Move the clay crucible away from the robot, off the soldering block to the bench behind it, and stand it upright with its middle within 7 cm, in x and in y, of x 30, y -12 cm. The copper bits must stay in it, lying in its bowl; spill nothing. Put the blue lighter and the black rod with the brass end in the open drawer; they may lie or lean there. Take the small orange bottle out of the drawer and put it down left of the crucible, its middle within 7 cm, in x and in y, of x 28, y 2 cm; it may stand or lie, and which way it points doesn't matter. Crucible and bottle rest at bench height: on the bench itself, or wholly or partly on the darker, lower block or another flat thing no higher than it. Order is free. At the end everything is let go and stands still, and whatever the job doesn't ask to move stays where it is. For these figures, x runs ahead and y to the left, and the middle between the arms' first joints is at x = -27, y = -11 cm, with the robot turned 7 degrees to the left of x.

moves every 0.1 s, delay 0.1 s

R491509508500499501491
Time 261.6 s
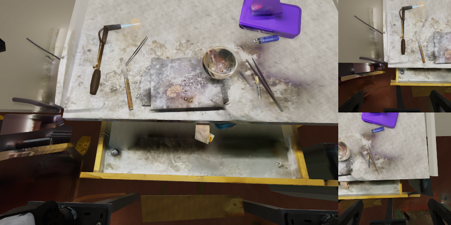C568 R603551290503588548600499494094 L426553295502589546600499498094

R481517516500498502491
R480519518500498502495
R478520521501499502488
R479520524502500503488
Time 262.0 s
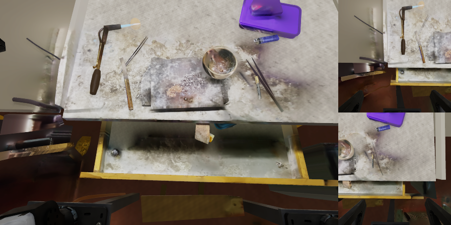C568 R597556293500588547600501498084 L426553295502589546600499498094

R474525527501499503493
R482518522
R482518523501501502487
R480519524502501502488
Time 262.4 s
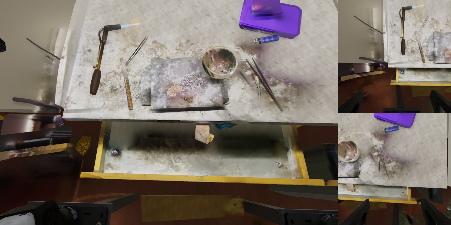C568 R590563299496588547600504501072 L426553295502589546600499498094

R474525526501499503494
R480520520
R481519521502500502487
R478520522503500502487
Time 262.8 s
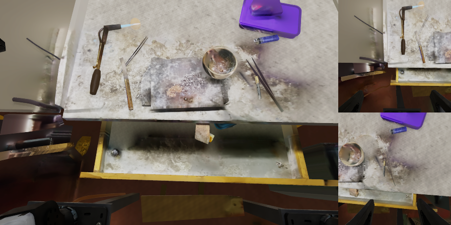C568 R583570305493588547600506503060 L426553295502589546600499498094

R473525525502499502493
R480520521
R480520522501501502489
R478520522502501502489
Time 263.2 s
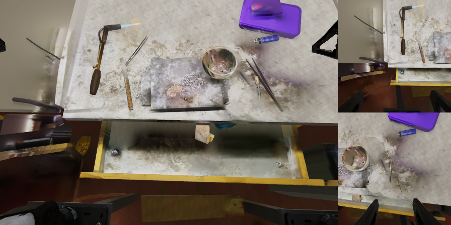C568 R576577311490588547599508506048 L426553295502589546600499498094

R472526524502499503494
R479522518
R480522519
R477520521503500503500
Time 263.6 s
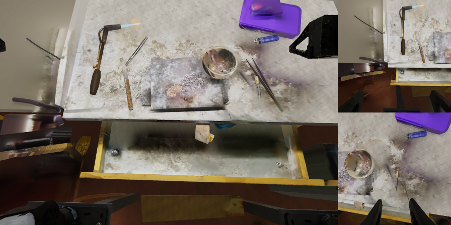C568 R569583317487587547599510508040 L426553295502589546600499498094

R471526524503499503500
R478522518
R477522519501499502500
R476521521502499502500
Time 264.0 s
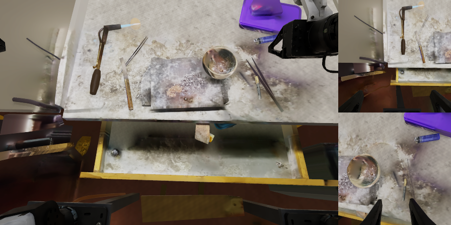C568 R561591323484586548599513510040 L426553295502589546600499498094

R472524522502499503500
R477520519502499502500
R479514518503500503500
R482510517504500503500
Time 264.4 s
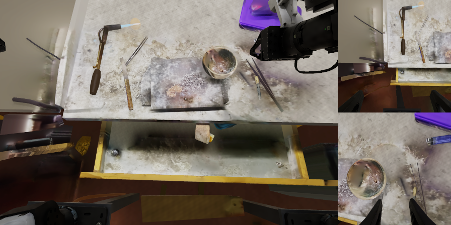C568 R554598327482586547598514511040 L426553295502589546600499498094

R482509516504500502500
R483509514503499502500
R486507512
R488505511
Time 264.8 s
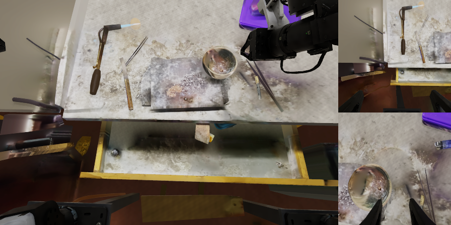C568 R550602331480585549598516513040 L426553295502589546600499498094

R489503510
R488502510
R489502510
R489503510502500501500
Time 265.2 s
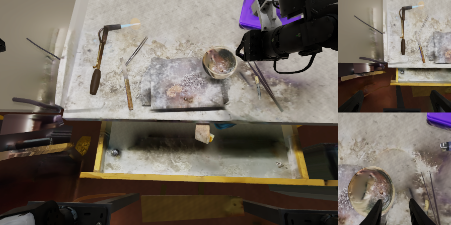C568 R548604332479585549598516513040 L426553295502589546600499498094

R492502509
R494500507
R495498506
R495497506
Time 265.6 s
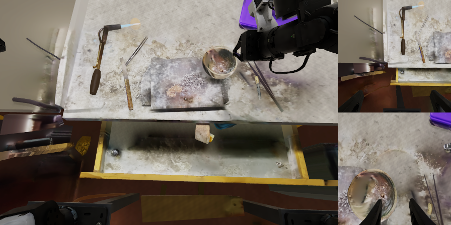C568 R547606333479585549598517513040 L426553295502589546600499498094

R495497505
R495497505
R496498504
R498500502
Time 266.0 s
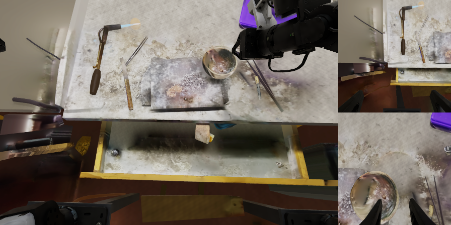C568 R546605334478584550598517514040 L426553295502589546600499498094

hold
hold
hold
hold
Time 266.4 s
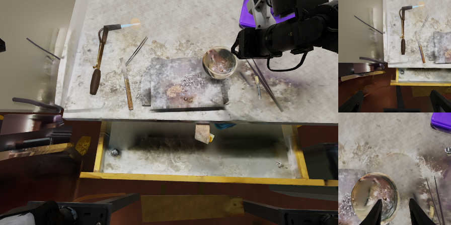C568 R546605335479584550598517513040 L426553295502589546600499498094

R499510501
R498517502
R498520501
R499522498
R500521496
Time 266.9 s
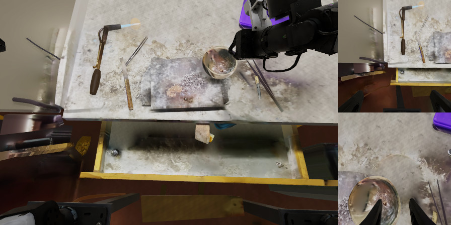C568 R545608336478583551598517514040 L426553295502589546600499498094

R501519496
R502518496
R502517495
R502517495
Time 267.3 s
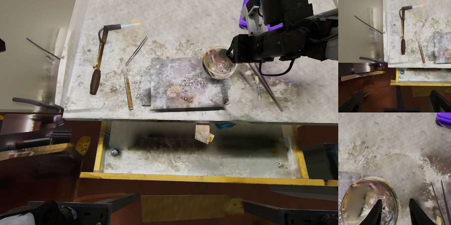C568 R544611336478583551598517514040 L426553295502589546600499498094

R502518495
R502516494
R503513494
R503510494
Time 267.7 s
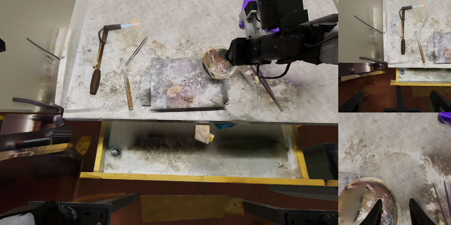C568 R544614337478583551598517514040 L426553295502589546600499498094

R502509494
R503509493
R503510493
R503508494
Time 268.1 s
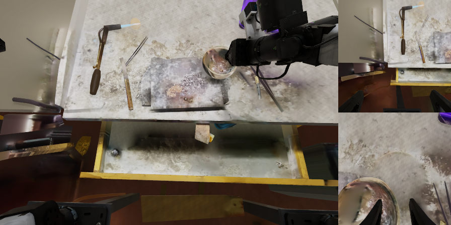C568 R544615336478583551598517514040 L426553295502589546600499498094

R501504497
R501502499
hold
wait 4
R500500500500500500460
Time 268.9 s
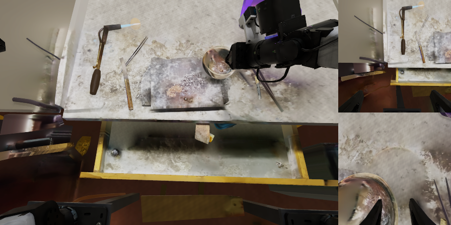C568 R545616335479584550598517513040 L426553295502589546600499498094

R500500500500500500460
R500500500500500500483
R500500500500500500488
R500500500500500500488
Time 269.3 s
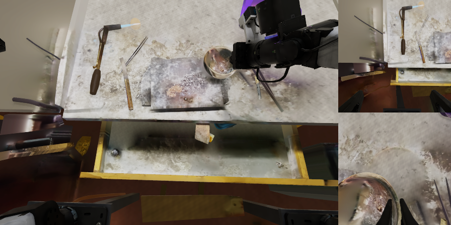C568 R545616335479584550598517513013 L426553295502589546600499498094

R500500500500500500488
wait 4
R500486500
R500471500
R501462506
R500454514
R499456531504500502490
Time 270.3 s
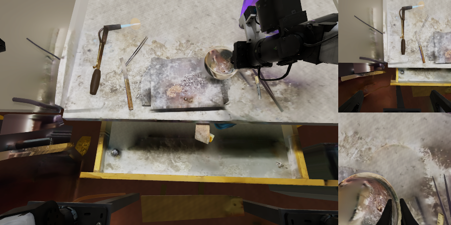C568 R545614334480586547598516513013 L426553295502589546600499498094

R498465542504499502490
R501481535
R504493533
R503495533
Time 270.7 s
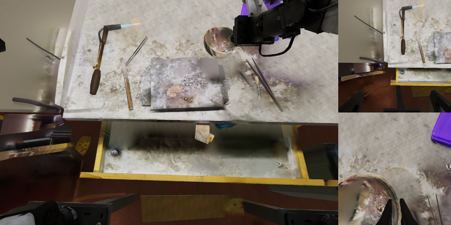C568 R545608346481585549598515512013 L426553295502589546600499498094

R499489539502498502490
R499486544504498502490
R500487544503498502490
R500487533503498502490
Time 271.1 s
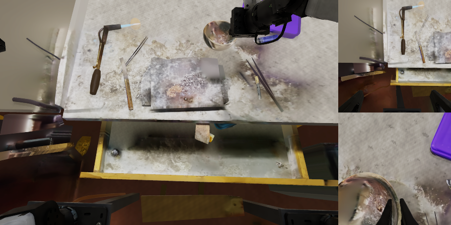C568 R545610357481585549598515512013 L426553295502589546600499498094

R500498524502498502490
R501506515
R499503515502498502490
R498504513503498503490
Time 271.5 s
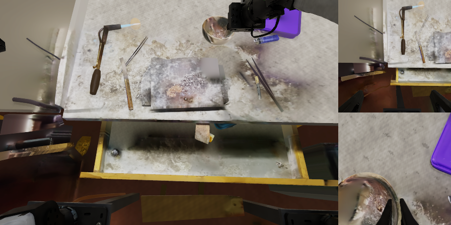C568 R545614364481586547598515512013 L426553295502589546600499498094

R498499511505499503490
R498496512506499503490
R498497511506499503490
R499499510505499503490
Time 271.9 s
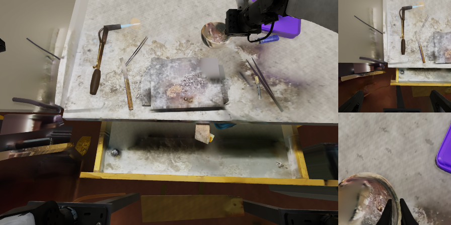C568 R545619365481586547598515512013 L426553295502589546600499498094

R499500509504499503490
R499500509504499503490
R499500509504499503490
R499499508504499503490
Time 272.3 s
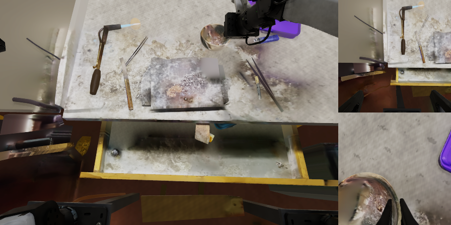C568 R545622365481586548598515512013 L426553295502589546600499498094

R500499507503499502490
R500499506502499502490
R500499504
R501499504
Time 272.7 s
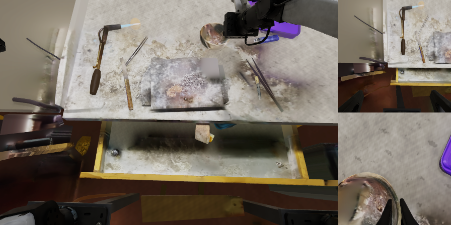C568 R545622366480585549598516513013 L426553295502589546600499498094

R501499504
R501499504
R501499503
R500499503
R500499502
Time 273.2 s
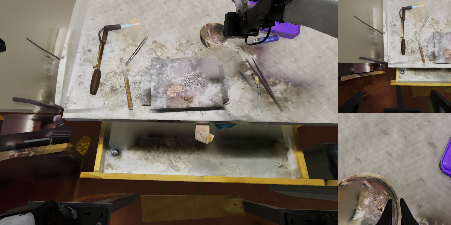C568 R545622367478584550598517514013 L426553295502589546600499498094

hold
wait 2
R500499501501500500540
R500499501501500500540
R500499500500500500532
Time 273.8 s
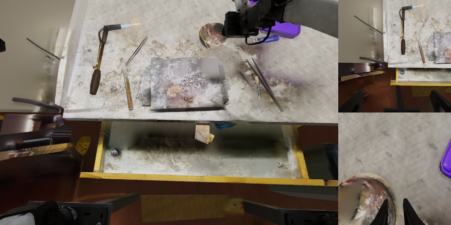C568 R545621367478584550598517514037 L426553295502589546600499498094

R501500499499500499505
hold
hold
hold
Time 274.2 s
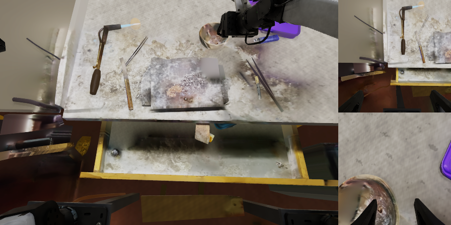C568 R545622367478584550598517514055 L426553295502589546600499498094

hold
R501481499
R500463500
R502452494
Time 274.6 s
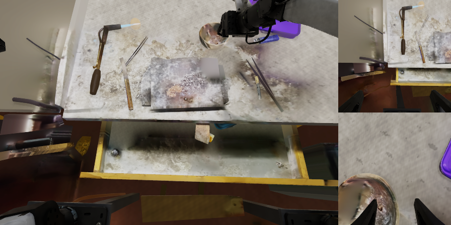C568 R545620367478584549598517514055 L426553295502589546600499498094

R505448487500502499500
R511461469498503497490
R515464460499504496490
R517467454500505496494
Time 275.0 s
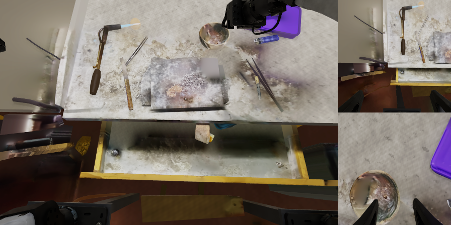C568 R547610362481586547598515513046 L426553295502589546600499498094

R512473469502505497500
R511481472503505498491
R512490469503506497491
R514495459502506496495
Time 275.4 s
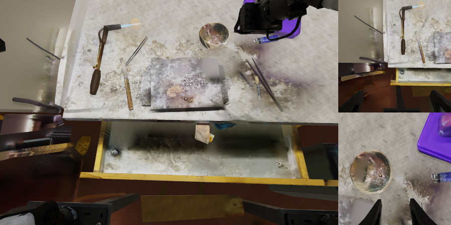C568 R553608350486588545599511509038 L426553295502589546600499498094

R509488471504505498500
R507485475507505498493
R507487473508505498493
R510494463506505497500
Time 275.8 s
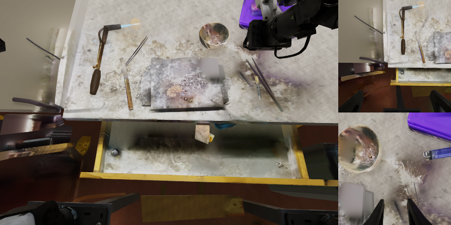C568 R557609341491589545600507505033 L426553295502589546600499498094

R507492472505505498500
R507493475506505499500
R509497474507505499500
R512504464506505498500
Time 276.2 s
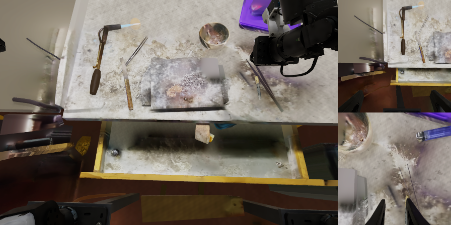C568 R560611330496589545600504502031 L426553295502589546600499498094

R508499473506505498500
R506502478507505498500
R506507481507505499500
R508513476506504498500
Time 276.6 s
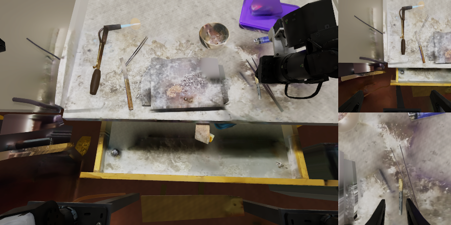C568 R564615320500589546600501499031 L426553295502589546600499498094

R505507484505504499500
R501504495506503500500
R498503503507502501500
R498508501506502501500
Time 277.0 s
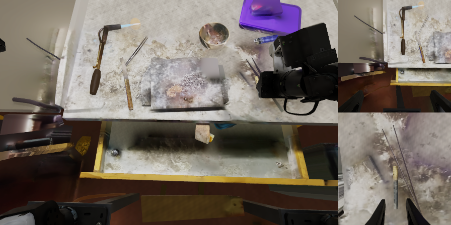C568 R566621314502589546600499497031 L426553295502589546600499498094

R499511499504502501500
R499512498503502500500
R499512498
R499511498
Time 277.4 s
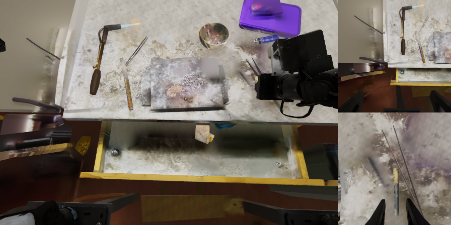C568 R566624315502587548600500496031 L426553295502589546600499498094

R499511497
R499511497
R499509496
R499506496
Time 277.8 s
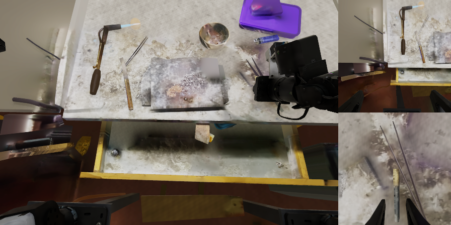C568 R566627315502587549600500496031 L426553295502589546600499498094

R499503496
R499502495
R499503495
R499503494
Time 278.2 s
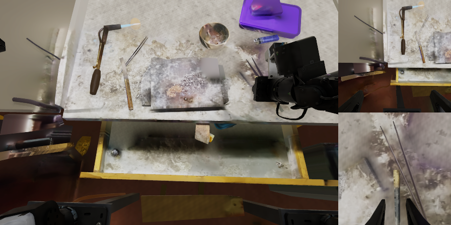C568 R566627316502587550600500496031 L426553295502589546600499498094

R500502495
hold
R500498501
R500497501
